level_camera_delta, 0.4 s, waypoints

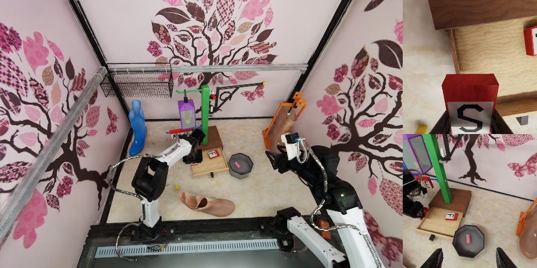R 296 550 366, -38 39 84, 91 0 42, 54. L -41 818 469, 5 98 17, 100 -6 7, 42. Camera 911, 0 77 64, 100 0 0

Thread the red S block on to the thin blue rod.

R500500500500500500499 L375445545562491503458
